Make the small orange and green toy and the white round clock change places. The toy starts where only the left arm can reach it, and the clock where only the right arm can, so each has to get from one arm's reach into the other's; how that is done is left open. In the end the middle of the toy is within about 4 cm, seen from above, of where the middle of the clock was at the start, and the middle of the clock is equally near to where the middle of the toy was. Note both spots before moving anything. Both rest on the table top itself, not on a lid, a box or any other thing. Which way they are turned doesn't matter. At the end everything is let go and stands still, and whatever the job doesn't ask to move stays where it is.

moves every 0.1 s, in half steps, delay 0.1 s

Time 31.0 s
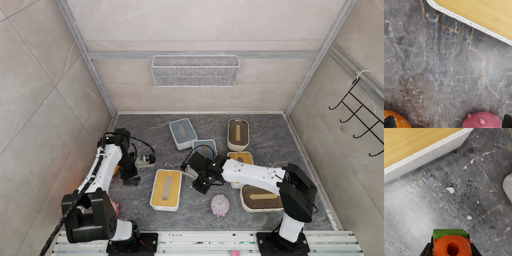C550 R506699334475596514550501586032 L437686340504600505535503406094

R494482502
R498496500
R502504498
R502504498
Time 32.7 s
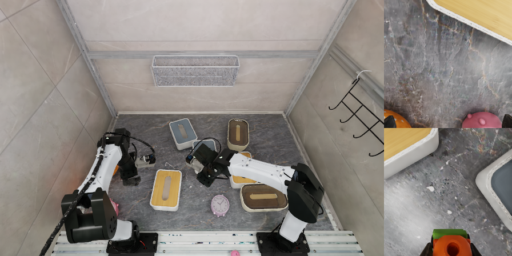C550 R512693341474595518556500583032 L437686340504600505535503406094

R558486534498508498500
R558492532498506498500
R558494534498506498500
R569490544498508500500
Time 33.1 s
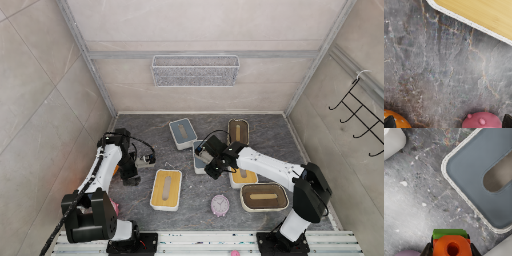C550 R521691348476595520562500578032 L437686340504600505535503406094

R556490534
R554490533498504502500 L518502495500494498500
R554492535498504502500 L535504490500488498500
R565492544498506502500 L549506483500482498500
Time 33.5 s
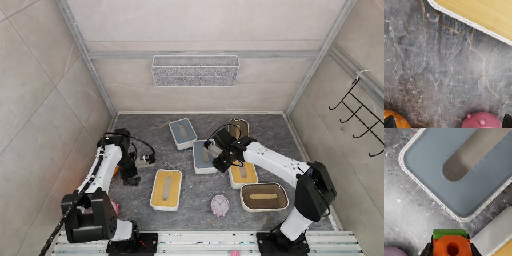C550 R530690355477595521568500574032 L437686340504600505536504407094

R550490537 L541510481498484498500
R547490537500504502500 L548516475496478498500
R547490543502504502500 L560518474494470498500
R560492552500508504500 L578520469494466498500
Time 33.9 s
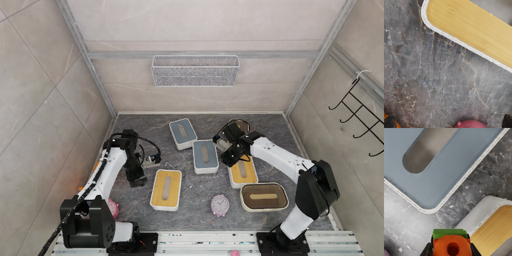C550 R540689362479595522573500569032 L444685338504600507542505409094

R549498543500506502500 L555516476496470498500
R547504541498506500500 L553516477496466498500
R547510543496504500500 L559516476498464498500
R558512552496508500500 L572518471498462498500
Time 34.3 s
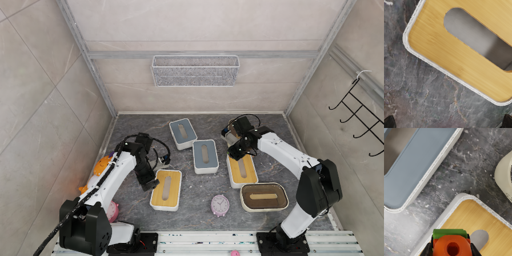C550 R548687368480595526577499564032 L454686335504600507551504414094

R551510543496506500500 L555518476496468498500
R549510541496506500500 L551518481498464500500
R549508543496504502500 L557518480498460500500
R560510552496508502500 L570520473498460500500
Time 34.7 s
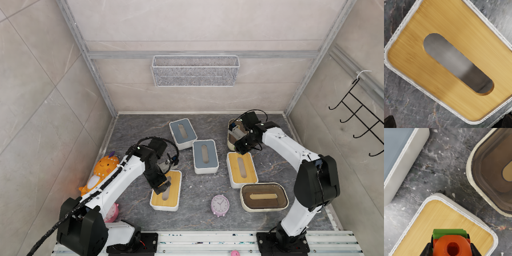C550 R558688377482595527582499558032 L465687331505600508563503422094

R551512541496506502500 L551520479496466500500
R549512539496506502500 L549524483496464502500
R549512541496506502500 L555524482496462502500
R560510552496508502500 L571524479498460502500
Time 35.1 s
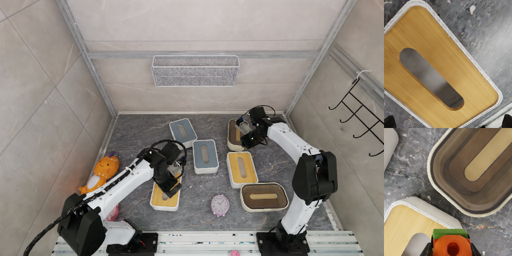C550 R567687384484595528586499552032 L475688328505600509573503431094

R551512541496506502500 L555518486498468500500
R551514539496506502500 L558512492502464500500
R551514539494506502500 L564510494504462500500
R560514552494508502500 L577512489504462500500
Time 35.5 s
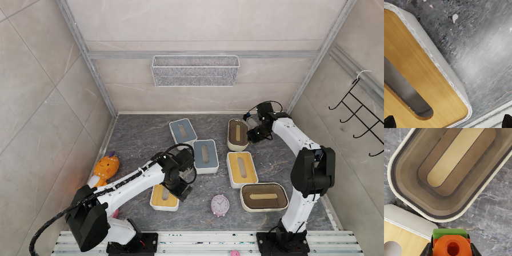C550 R576687391486594530589499546032 L485690324503600508581502442094

R551514539494506502500 L560512492502468500500
R552518535494506502500 L556512492502466500500
R552518535494506502500 L561512490504464502500
R563518550494510502500 L575514485504464502500
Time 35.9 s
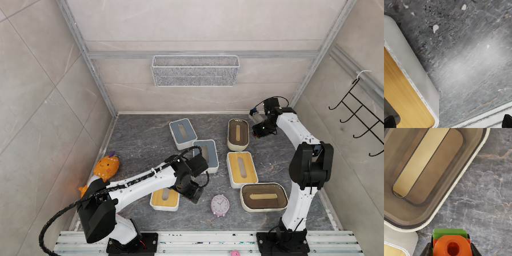C550 R585687399488594531592499540032 L495691321503600508588501453094

R552520537494508502500 L559514488502470502500
R552528533492508503500 L555514490504466502500
R552534533492508503500 L557514490504464502500
R563536546494510502500 L573516483504464504500
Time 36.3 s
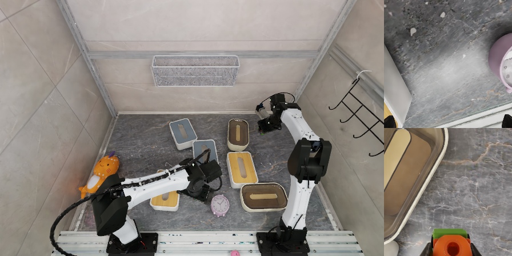C550 R593687406490594532594499534032 L505691319503600509593501464094

R552536533494508502500 L553516487502472504500
R550550527492510503500 L549518487502470506500
R546560527492510503500 L551518485504466506500
R553570539494512502500 L567518482504464506500
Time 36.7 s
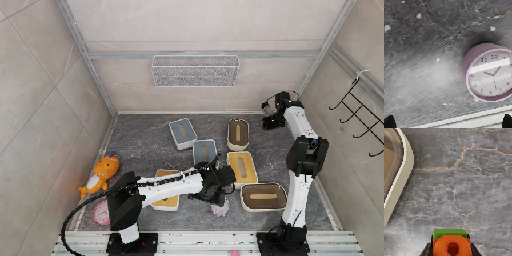C550 R602690413492594532596499528032 L517692316503599510598499478094

R546562527494512502500 L547520483503472508500
R543572521494512502500 L533520488503474508500
R537570520496512502500 L521518491503474510500
R536572528500512502500 L523518488503478510500
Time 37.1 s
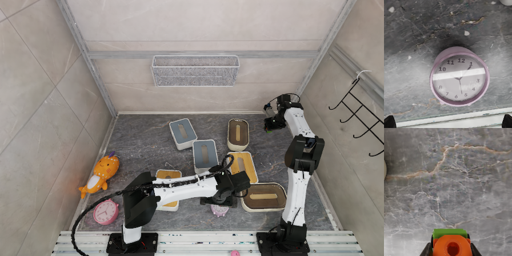C550 R608699417493595530597500522032 L528692314504599511600497491094

R536572530500512502500 L523520486503482510500
R531554522500510500500 L507522490503486512500
R525546518502508500500 L496520494503490512500
R521540515 L488520497503494512500
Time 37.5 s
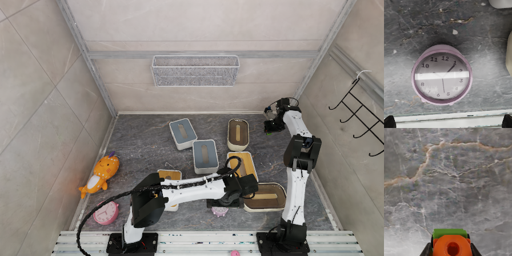C550 R611707420493595530598501518032 L533693312504599512600496499094

R519544513 L488518499503498512500
R518552507 L490518499503500512500
R518558501494504500500 L490518499503500512500
R518560499494504500500 L492516497503500510500
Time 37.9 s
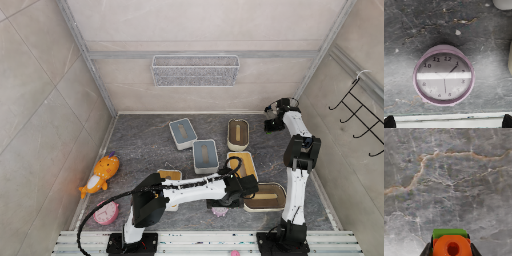C550 R612707422494594533598500517032 L532693312502599512600498501094

R518558497494504500500 L494510498500500506500
R518556499494504500500 L496504500
R518550499496504500500
R516546497494504500500
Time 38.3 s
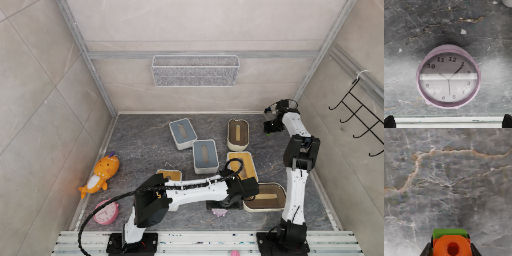C550 R612711423494594533599500517032 L531695312499599513600501501094

R514538497
R514536497
R514534497
R514532497
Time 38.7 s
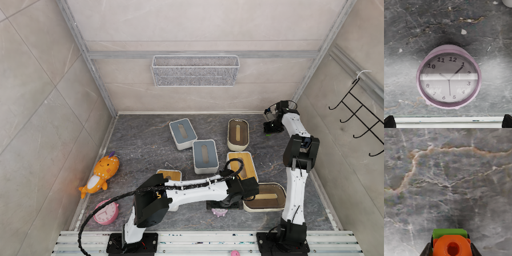C550 R613712423494595532599501517032 L531695312499599513600501501094

R514526497
R510514499
R504502502
R500498504
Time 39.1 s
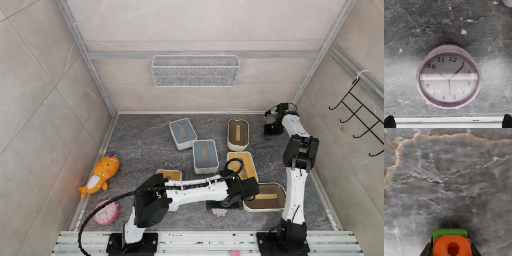C550 R614716422494595530599501515032 L531695312499599513600501501094

R498498502
hold
hold
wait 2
R498498500500500500538 L500522506
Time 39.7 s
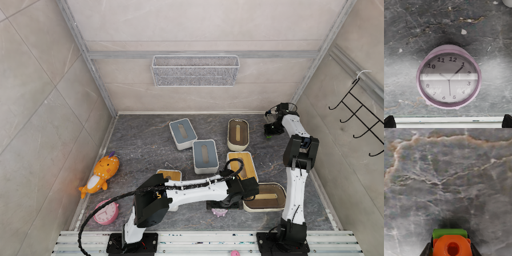C550 R615716422495595530599501515032 L531695312499599513600501501094

R498498500500500500538 L501544512
R498498500500500500522 L501572514
L501588518
L507564518
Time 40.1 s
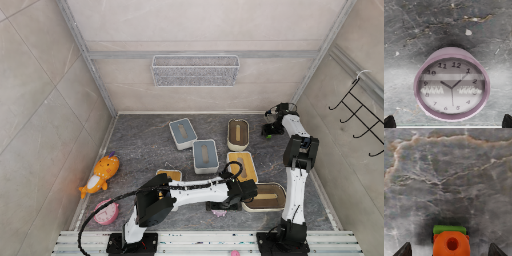C550 R615716422495595530599501515069 L530702312496599512600504500094

R499476492 L513548517502500494500
R501452482 L511538513502500494500
R502424472 L507534512
R504398464 L505530510
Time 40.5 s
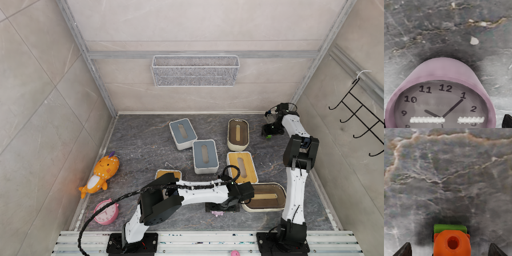C550 R615716421494595529599501515069 L531710314497599512600503500094

R506384462 L505520510
R507384459 L505512508
R507396455 L503508508
R506430462 L500508506502500498495
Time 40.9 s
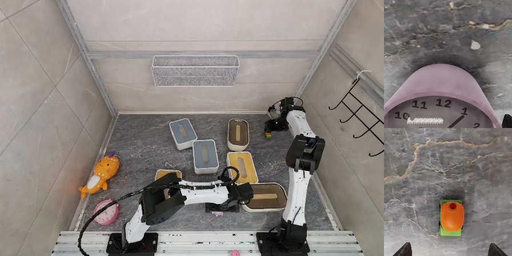C550 R615702418495595531599500514069 L531713314497599512600503500094

R504454472 L498508506500500498495
R503466482 L498506504500500498493
R503468488 L498504506500500498493
R503466492 L500502504500500500493
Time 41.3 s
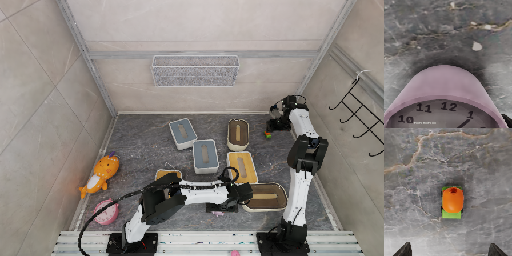C550 R615699415495596529599501514069 L531713314497599512600503500086

R503466492 L500500502500500500493
R504466494506498500500 L502500500500500500493
R504470498506498500500 L502500500500500498493
R500486498 L502500500500500500495
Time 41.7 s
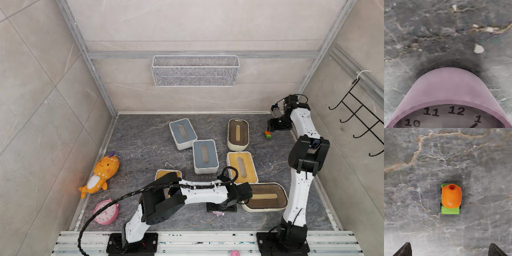C550 R616696414495595530599501514069 L531714315497599512600503500079

R498506498 L502500500500500500495
R496518496 L502476500500500500506
R496518496 L502454500
R496518498 L504430502
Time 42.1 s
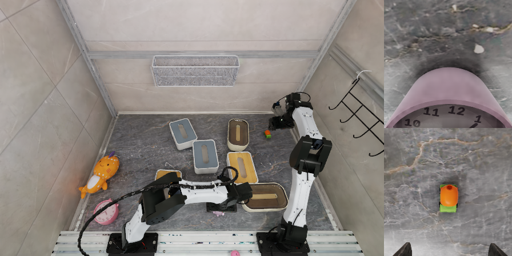C550 R616693414495595532599500515069 L531713315497599512600503500079

R498510502 L504416502
R498508502 L500414500
R498508502 L494418496
R500508502 L492428497
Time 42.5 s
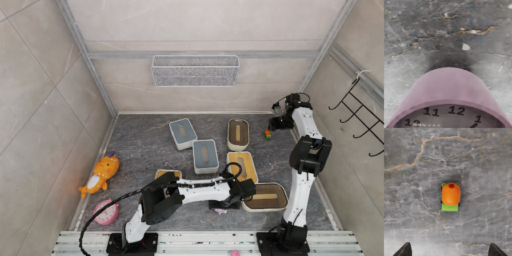C550 R616694414495595531599501515069 L532707315497599512600503500079

R500508502 L492432497
R500508502 L494434496
R500508502 L496436498502500494500
R500508502 L498436498502500494500
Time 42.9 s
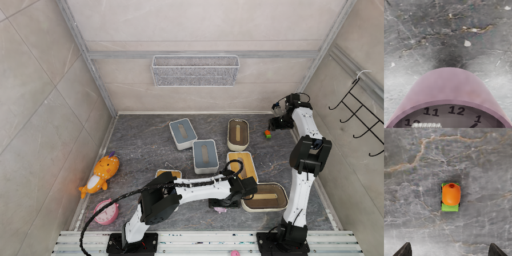C550 R615694414495595531599501515069 L532703315495599512600505500079

R500508502 L498436498503500492500
R500506502 L500438498503500492500
R500504502 L498438498502500494500
L500444498502500494500
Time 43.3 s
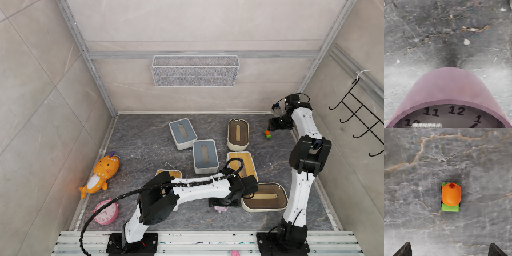C550 R615695414494595530599501515069 L531699315495599512600505500079

L500450498502500494500
L498458498502500494500
L498460498502500494500
L500460498502500494500
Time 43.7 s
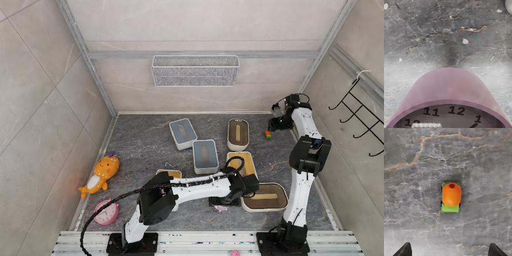C550 R615695414494595530599501515069 L532698315495599512600505500079

L500460498504500494500
L500464498504500494500
L500474498
L500490500
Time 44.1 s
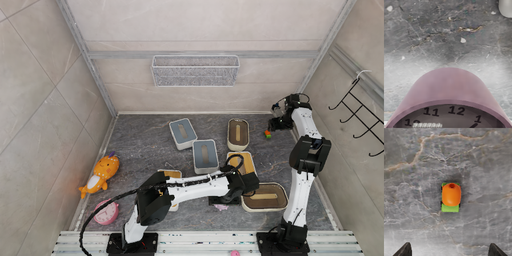C550 R616695414494595530599501515069 L532693315498599513600502500079

hold
L500506500
L500506500
L500506502
L500506502
L500506502
L500506502
L500506502
L500506502
L500506500
L475500516
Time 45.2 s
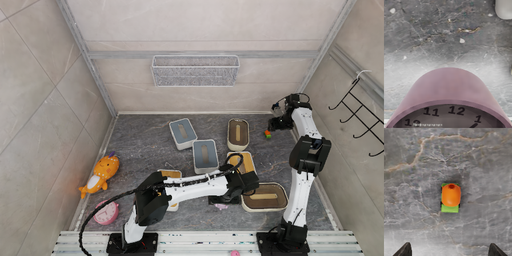C550 R616695414494595531599501515069 L531692315498599513600502500079

L450496531498498500500
L450494529
L442480538
L442472538502502494500
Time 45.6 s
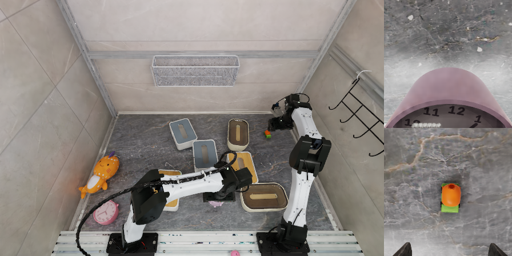C550 R616695414494595531599501515069 L526694318495599512600505503079

L430476541
L444480532
L446484534500502496500
L442488534
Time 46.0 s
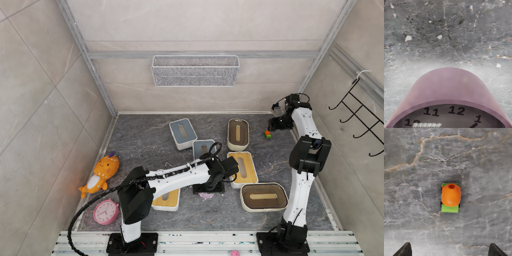C550 R616695414494595531599501515069 L515690326496599513600504505079

L428488539
L444486532500504494500
L446488530500504494500
L444492530498506494500
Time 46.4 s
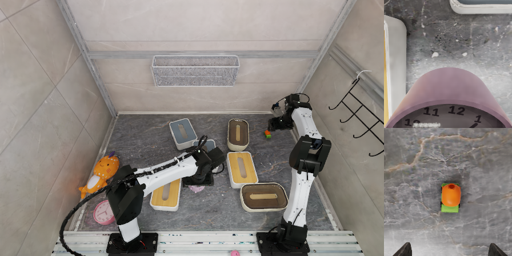C550 R616695414494595531599501515069 L505689332495599513600504507079

L434494536498506496500
L446492530500504494500
L450492529500506494500
L448494529500508494500
